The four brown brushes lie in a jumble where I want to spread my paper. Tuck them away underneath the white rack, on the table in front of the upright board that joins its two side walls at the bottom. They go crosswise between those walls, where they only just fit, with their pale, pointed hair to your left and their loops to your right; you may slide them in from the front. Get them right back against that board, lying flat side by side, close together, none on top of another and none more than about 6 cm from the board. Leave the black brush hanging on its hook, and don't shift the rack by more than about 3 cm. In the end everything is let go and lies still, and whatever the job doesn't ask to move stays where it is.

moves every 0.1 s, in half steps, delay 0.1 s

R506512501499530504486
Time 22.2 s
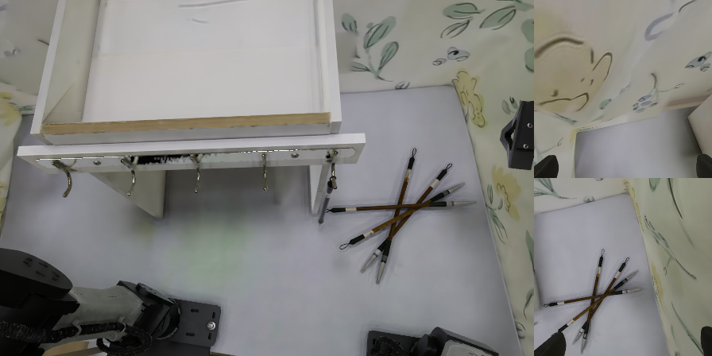C571 R575608301504588547599502486094 L384604331509556583599502487094

R511524502497558507486
R489556506490580516479
R467576509489592520486
R445602511486602527479
R433618513487610530486
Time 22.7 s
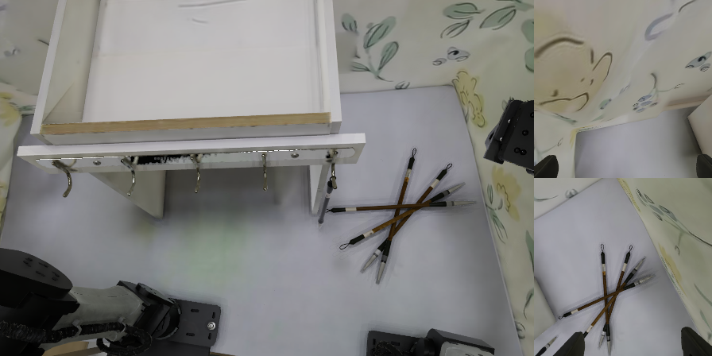C571 R569618302509593537590508456064 L384604331509556583599502487094

R428630516485616531479
R424634516487622530485
R425632512488620524479
R424632506489618520486
R435622498487604510493
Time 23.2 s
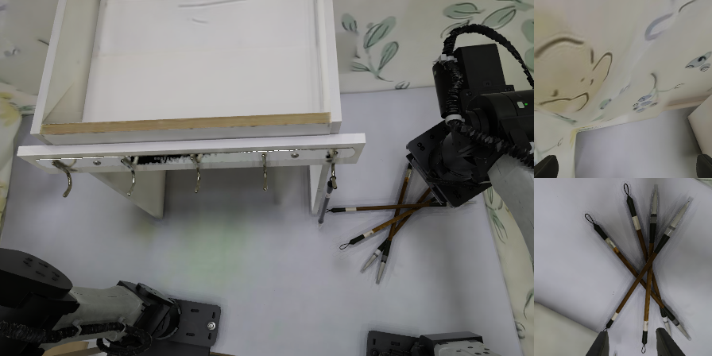C571 R552645303508599515545510411030 L384604331509556583599502487094

R444614491488588504500
R463586484488562500500
R478566475487542496500
R491536481491526497500
R495520485493514497500
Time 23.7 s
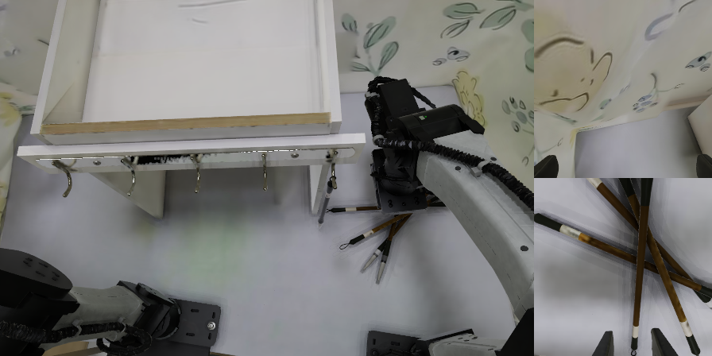C571 R543664302510599504506503400027 L384604331509556583599502487094

R500510486493508497500
R501508484491504497500
R501508482491504495500
R501508482491502495500
R503506481491502495500
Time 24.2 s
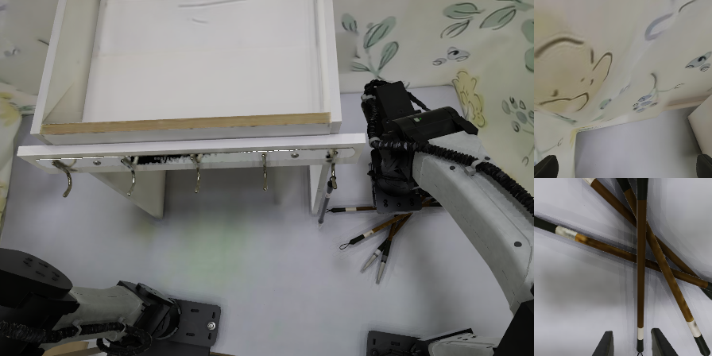C571 R542665302510599504501504400027 L384604331509556583599502487094

R505504483491500497500
R507502483493500497500
R508502485493500497500
R506500487493500497500
R505498491
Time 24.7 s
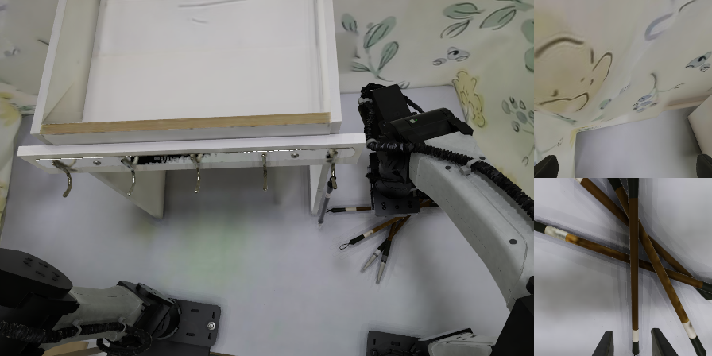C571 R542666301510599502501502400027 L384604331509556583599502487094

R503498495
hold
R503498504
R501498504
R501498504
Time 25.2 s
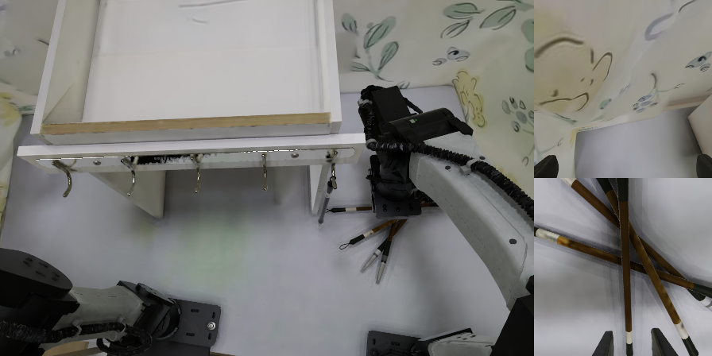C571 R542666300511599500501500400027 L384604331509556583599502487094

R501498504
R501498504
R501498504
R501498504
R501498504
R497516505515500504500
R495534505526500508500
R493546505524500508500
R487538520521500507500
R484522537519498507500
R485520533513498506500
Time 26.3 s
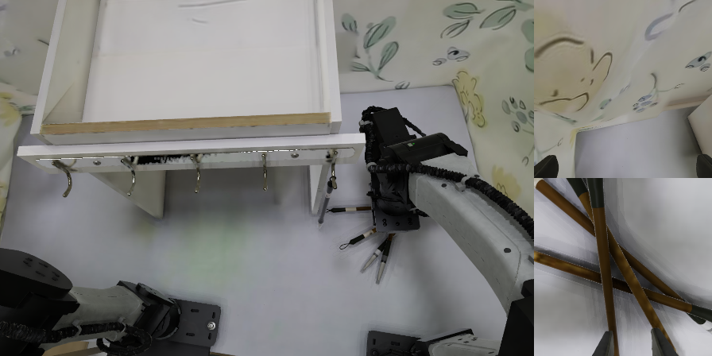C571 R543673298510599504501504400027 L384604331509556583599502487094

R489520520507498503500
R492516513505498503500
R492508513507500503500
R492504513509498505500
R492504511509498505500
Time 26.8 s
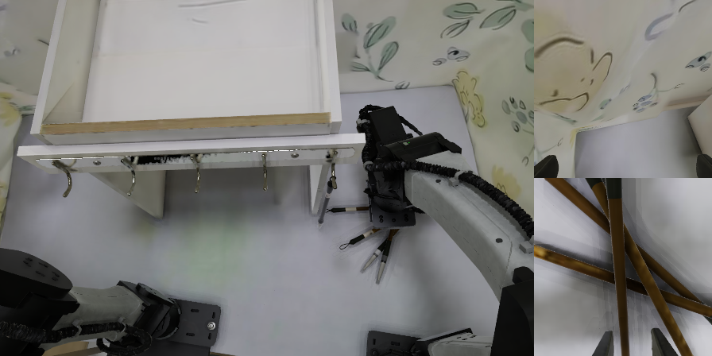C571 R543675299510599503501503400027 L384604331509556583599502487094

R492504511509498505500
R493504509507498503500
R493500507
R495498505
R496498501
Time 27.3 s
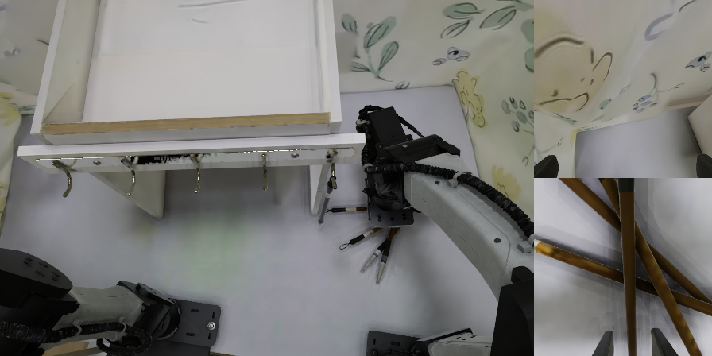C571 R542676300510599506501506400027 L384604331509556583599502487094

hold
hold
hold
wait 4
R500508500496500501500
R500520498490500500500
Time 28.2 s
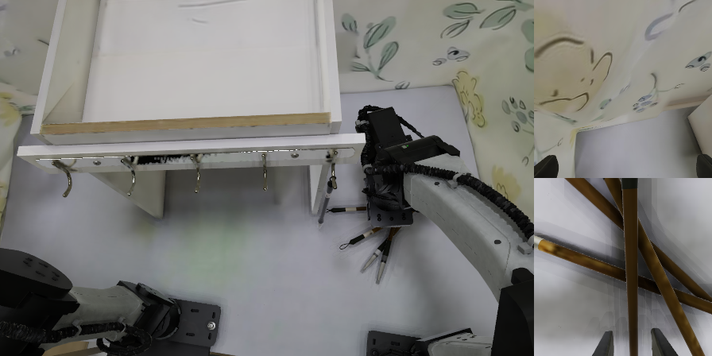C571 R542676300509599507501507400027 L384604331509556583599502487094

R500524498488500498500
R500530498486500498500
R498526500488500498500
R498520502490500500500
R497514505494500499500
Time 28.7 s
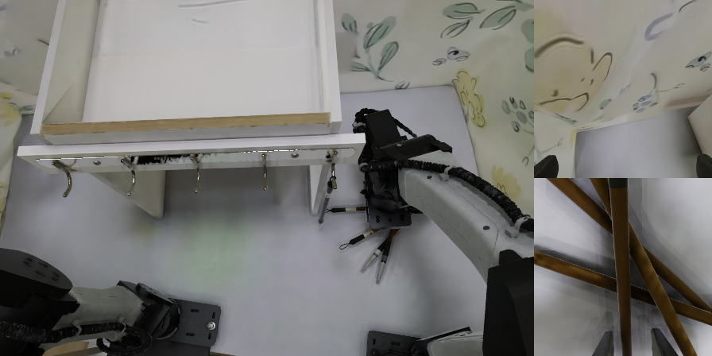C571 R542679299511599502501501400027 L384604331509556583599502487094

R497512507
R497510507
R497510507
R497510507494500501479
R497510507496500501479
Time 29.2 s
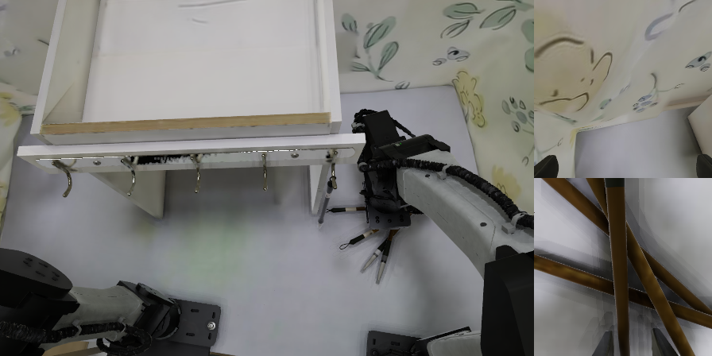C571 R542680299511599501501501400021 L384604331509556583599502487094

R497510507496500501491
R499508504
R517490493487506494500
R536472482480512489500
R546438511488496486500
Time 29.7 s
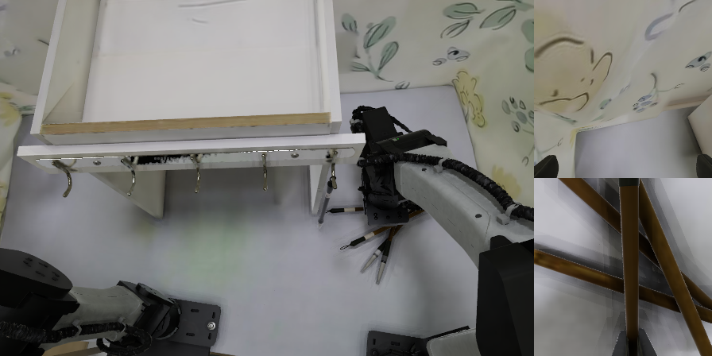C571 R542680300511599498501498400006 L384604331509556583599502487094

R553406540497480482500
R538412532499440484500
R521436505495406483500
R528464447484382486500
R538464421481370493500
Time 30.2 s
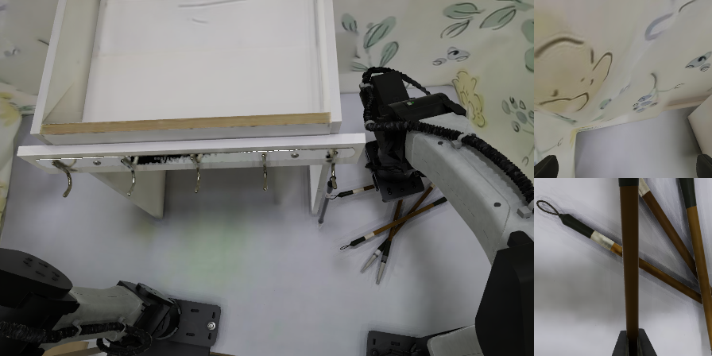C571 R544669308513599504527500404006 L384604331509556583599502487094

R552464405477368498500
R557468402474368502500
R561480401468372503500
R558486395464372504500
R550488395462372504500
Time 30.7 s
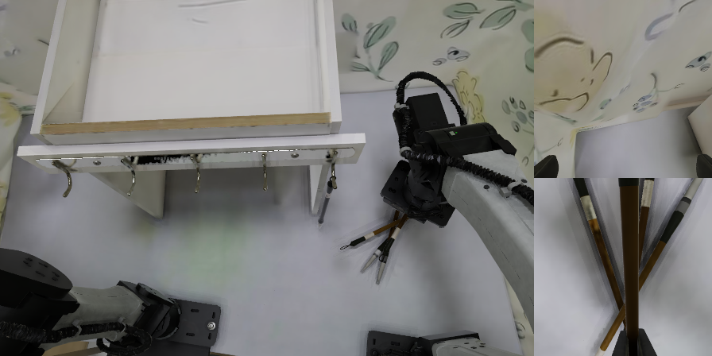C571 R552664294511599501586491451006 L384604331509556583599502487094

R544486394462374504500
R536488393462378502500
R529490390464382500500
R522492395467392497500
R519492402471402495500
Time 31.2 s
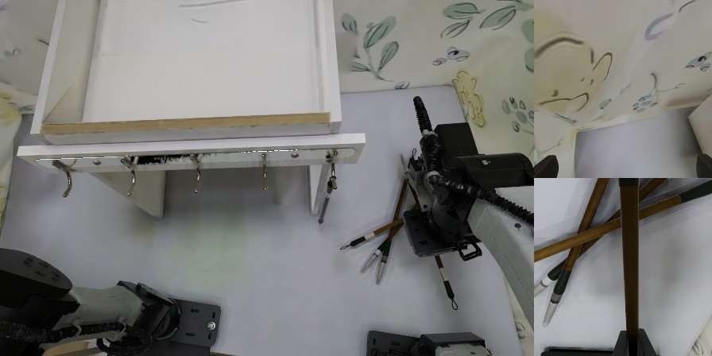C571 R558663278511599490597492523006 L384604331509556583599502487094

R511492415474418492500
R506494424478428491500
R501496431482440491500
R500496435485448492500
R493496442489452494500
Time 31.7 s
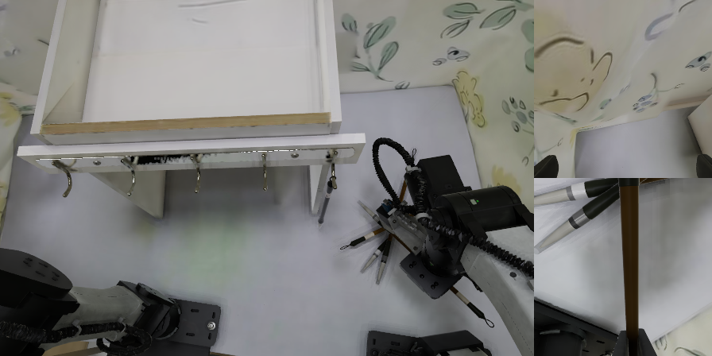C571 R557663266517598487575496566006 L384604331509556583599502487094

R488498447491456495500
R481500454493460495500
R475500459493464497500
R465502469498470502500
R454504477501476508500
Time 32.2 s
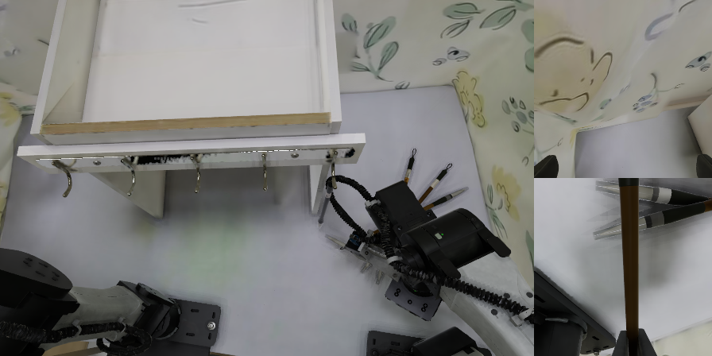C571 R550663261521597491551497586006 L384604331509556583599502487094

R425506486505474515500
R396508496508472523500
R362508514513472530500
R339502532518478536500
R323494548525486541500
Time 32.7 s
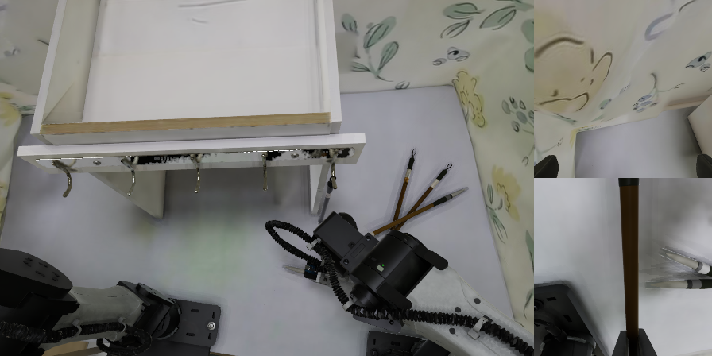C571 R534666259516599497526499597006 L384604331509556583599502487094

R320492555525490543500
R338494552522494539500
R354494548520496533500
R388492536516498526500
R417490525511500520500
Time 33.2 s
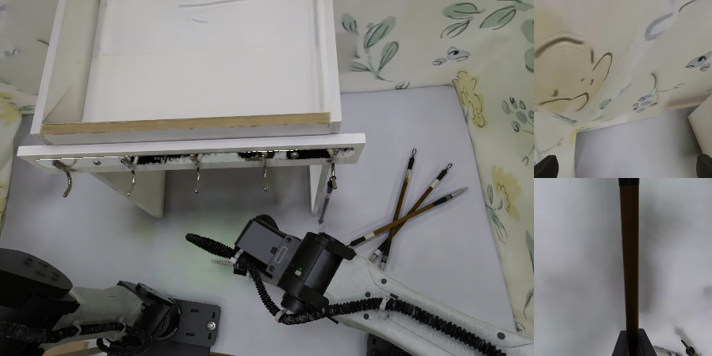C571 R504668267500600509514491599006 L384604331509556583599502487094

R450488518509502517500
R468486515506504513500
R478486512506504511500
R479486509506504509500
R481486509506504509500
R481486509506504509500
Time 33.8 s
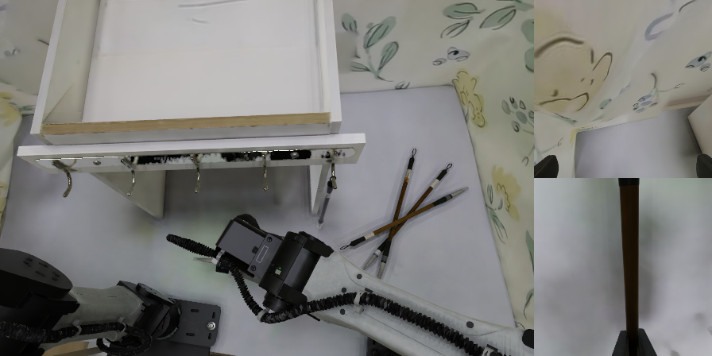C571 R500668268497599510514491599006 L384604331509556583599502487094

R483488509506504509500
R489490506503502508500
R492492503
R496494503
R498494502
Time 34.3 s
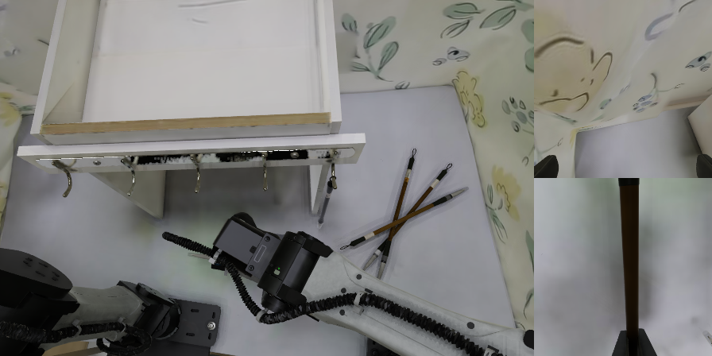C571 R498667269494599512516489598006 L384604331509556583599502487094

R500494502
R500494500
R500494500
R500496500
hold
hold
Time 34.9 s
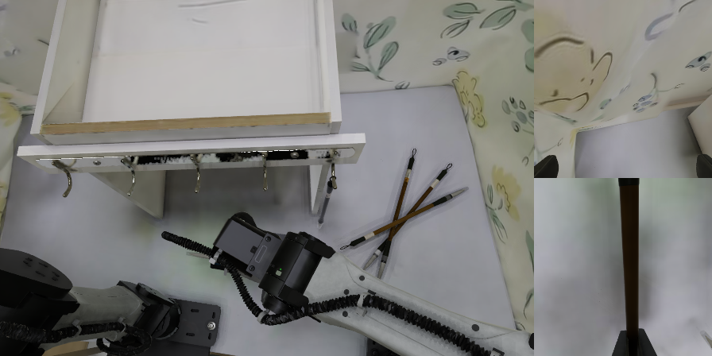C571 R498667269493599512516489598006 L384604331509556583599502487094

hold
R476498526513500504500
R450498553526502510500
R412502581540494512500
R389514601552486506500
R370516622569474499500
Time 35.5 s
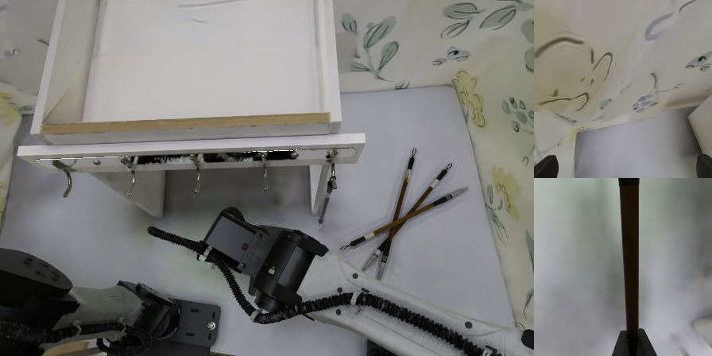C571 R490665275486597522516480597006 L384604331509556583599502487094

R360508638585466499500
R410506624590462492500
R462510603589462488500
R508516578578470483500
R530524558568478483500
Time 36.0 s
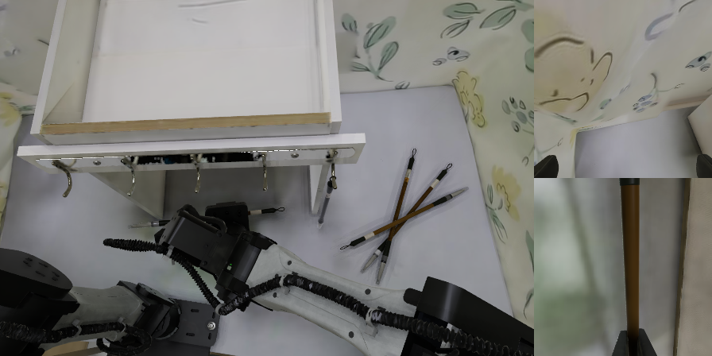C571 R472669294478579557495441581006 L384604331509556583599502487094

R527512554555486491500
R523506553548492496500
R528510558536502498500
R539522569528514496500
R546534574519526493500
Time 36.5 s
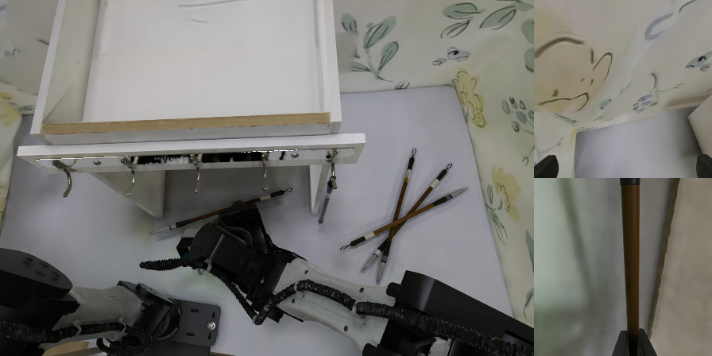C571 R477673302474563574486422561006 L384604331509556583599502487094

R550542573512532488500
R542540572510536488500
R527526579511540494500
R512518573512536498500
R508520562510530498500
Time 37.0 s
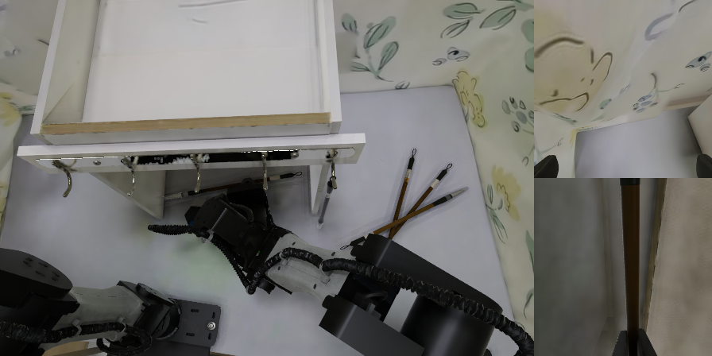C571 R479677315488559580494419558006 L384604331509556583599502487094

R516524536505522493500
R524528521503516491500
R524524510501512492500
R524524508501512492500
R524526508501510492509
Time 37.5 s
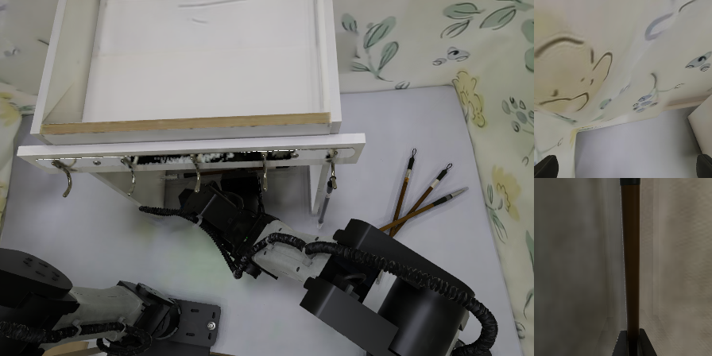C571 R478677319492557582498418557006 L384604331509556583599502487094

R523528506501510492509
R522526513501508492506
R517516520501506496500
R512506526
R507504529
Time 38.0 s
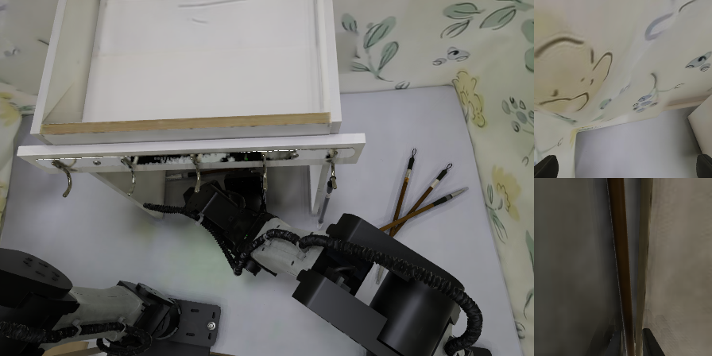C571 R480680321497557582498418557014 L384604331509556583599502487094

R502504522
R500506512
R499506506
R499506504
R499506504
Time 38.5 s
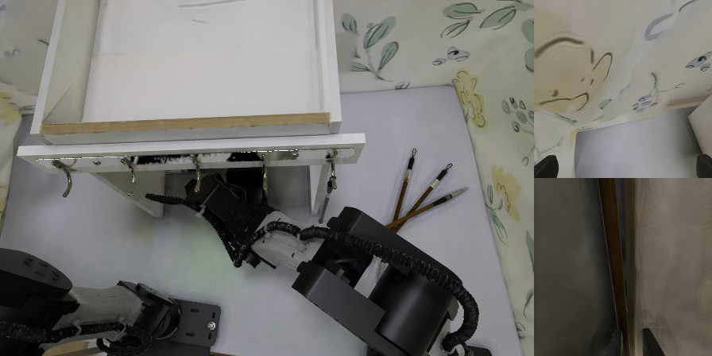C571 R481680323498557582499418557014 L384604331509556583599502487094

R499506504
R499506504
R499502504
hold
hold
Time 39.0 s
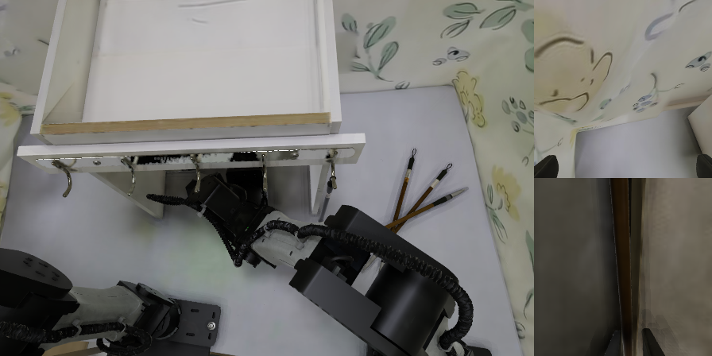C571 R481680323498557582497418557014 L384604331509556583599502487094

hold
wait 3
R506504487496502499500
R510504474493504497500
R513500466491504497500
R518494459489506498500
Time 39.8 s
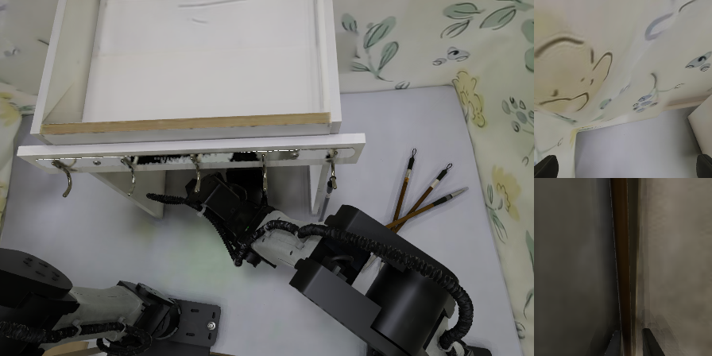C571 R481681323498557582499418557014 L384604331509556583599502487094

R526488445484508501500
R531484428478510502500
R537474405472516513500
R543468386465522522500
R555462360460534539511
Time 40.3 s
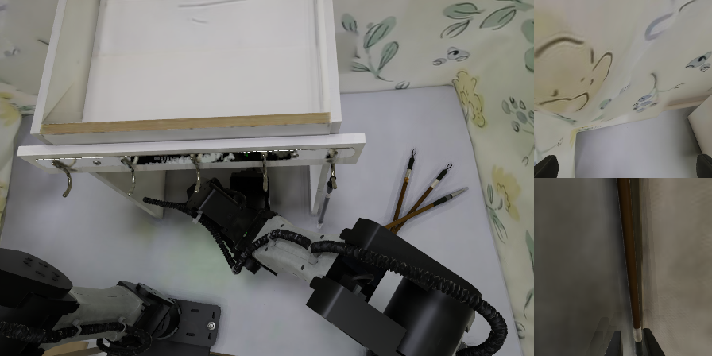C571 R483677316500563578507422563014 L384604331509556583599502487094

R564460342457544549511
R587468332457558560506
R603480332460570565500
R629494342464582568500
R642504350469590570500
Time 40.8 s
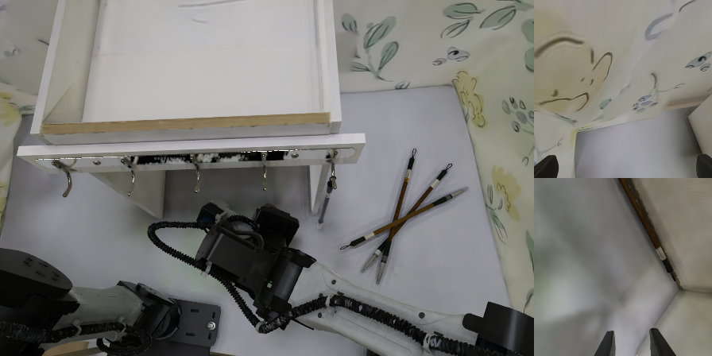C571 R491666291492574566551446567024 L384604331509556583599502487094

R647514365470594568500
R644520378470594566500
R632524404462594557500
R623526424457592547500
R608522454452592542500
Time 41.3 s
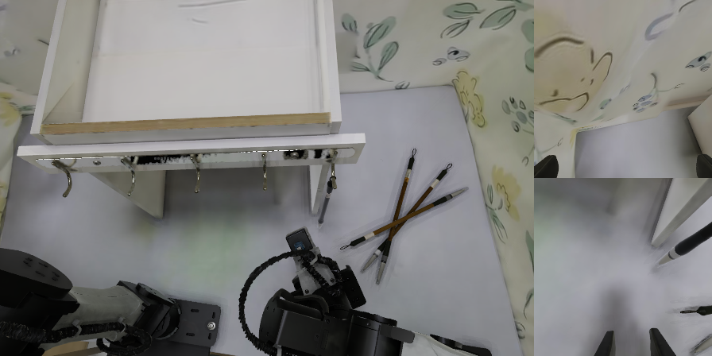C571 R510664270486579559594492533024 L384604331509556583599502487094

R601524474447590537500
R597522497445588535500
R583520503445582535500
R568514507443580537500
R552506510442580542500
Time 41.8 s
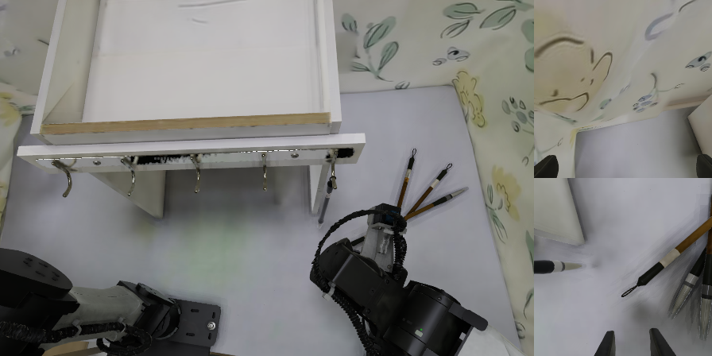C571 R526664274492589545592524470024 L384604331509556583599502487094

R539496538446582545500
R532494560451584546500
R525524545448566533500
R520548521449548520500
R503550495457526511500
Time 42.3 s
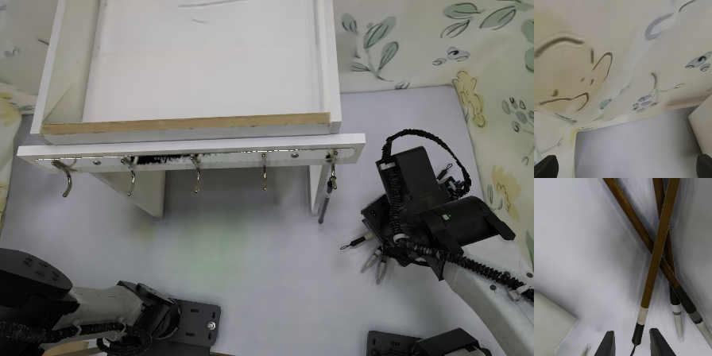C571 R538668289491598518551519417024 L384604331509556583599502487094

R495542485464512506500
R489516483479506505500
R490500485489504506500
R493492483493504505500
R495492483492502503500
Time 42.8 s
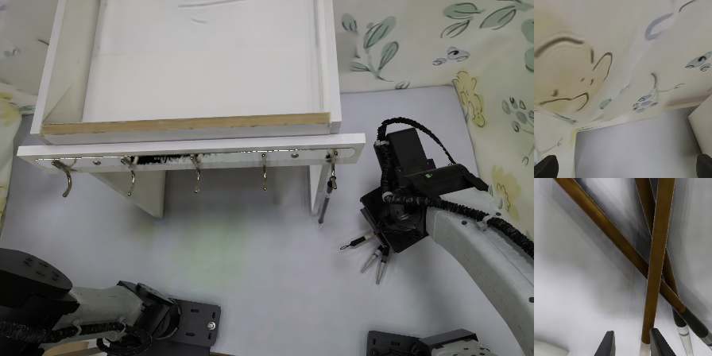C571 R538674290491599507547510413024 L384604331509556583599502487094

R495492481492502503500
R495492481492502503500
R497494480492502503500
R499496480492502501500
R501496482494500501500
R502496488
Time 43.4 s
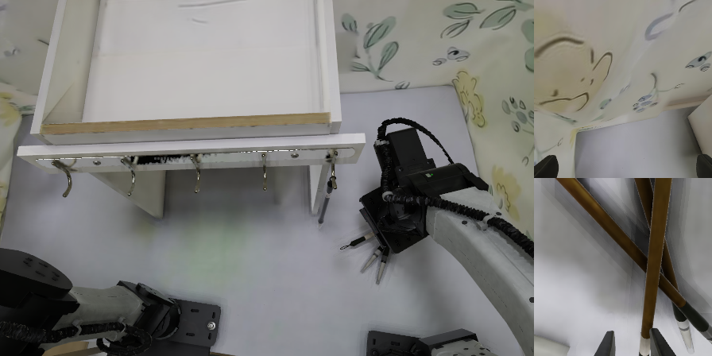C571 R537674290489599505546509412024 L384604331509556583599502487094

R501496492
R501498496
hold
hold
hold
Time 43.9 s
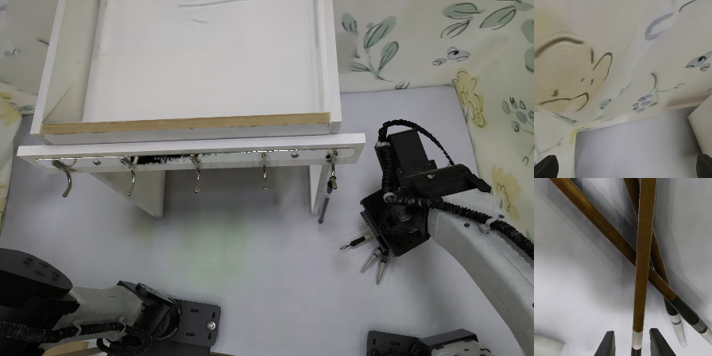C571 R537673288489599504546508412024 L384604331509556583599502487094

R501510496493500497500
R503520493489500496500
R503526493485500496500
R503530493485500496500
R503526495487500496500
R504520497489500496500
R502518498491500497500
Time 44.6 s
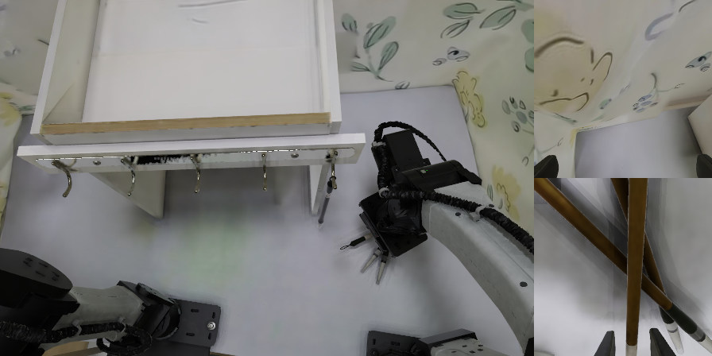C571 R538676287490600498546503411024 L384604331509556583599502487094

R502516498491500497500
R502514498493500497500
R502514498493500497500
R502512498494500499480
R502510500496500499480
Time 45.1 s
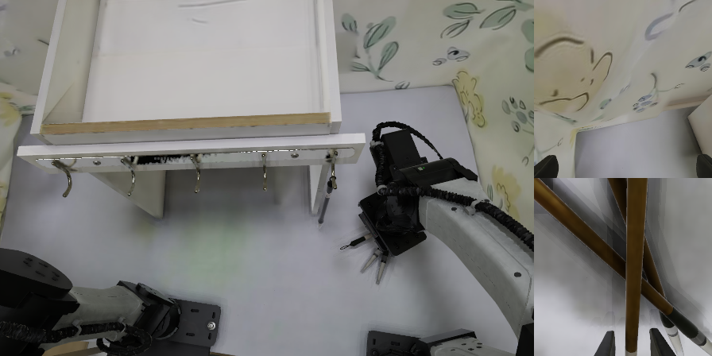C571 R538677287491599496546501411019 L384604331509556583599502487094

R502510500496500499492
R502510498
R506484485491500497500
R508458472487500496500
R504438487496500499500
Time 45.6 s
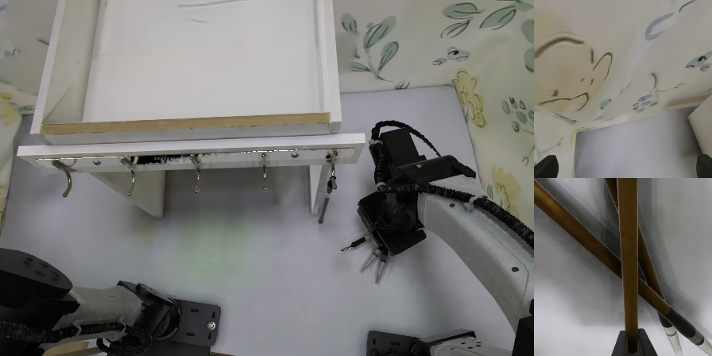C571 R538676287491599494546498411007 L384604331509556583599502487094

R499428508506500501500
R499444508509500503500
R500462500506500501500
R502480489
R502486489
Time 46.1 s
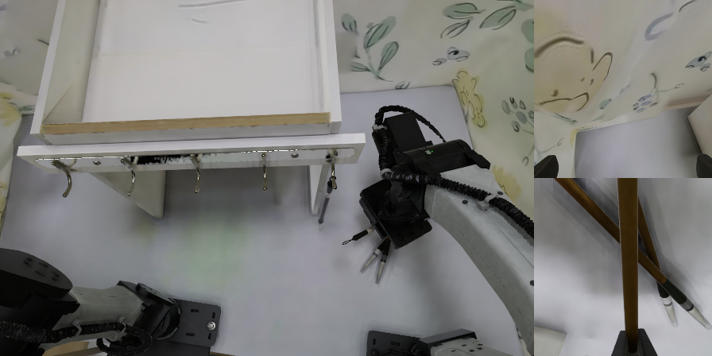C571 R537669288491599494546499411007 L384604331509556583599502487094

R501486494
R501486494
R501488496
R502492498
hold
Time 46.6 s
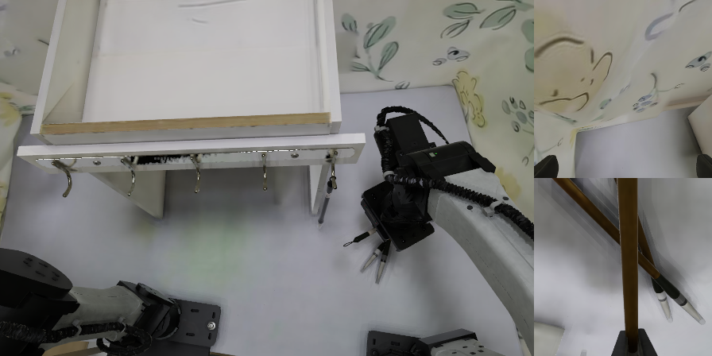C571 R538667288491599495546500411007 L384604331509556583599502487094

hold
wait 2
R509496478492468503500
R519490456485436506500
R539480443481408507500
R553472439479392509500
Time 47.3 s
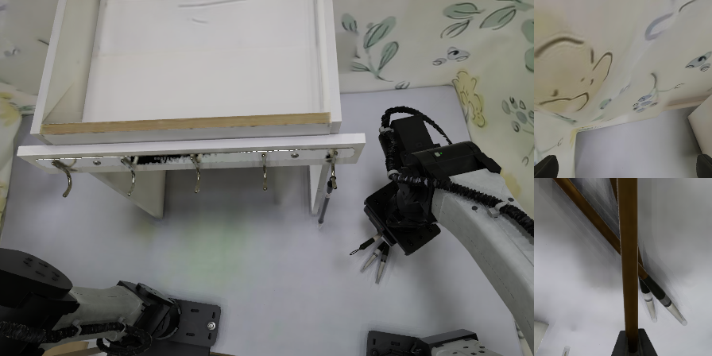C571 R540666284491599490559497419007 L384604331509556583599502487094

R564462441477380510500
R567460439475374510500
R573460438473368508500
R577460435470366505500
R573460436470366503500
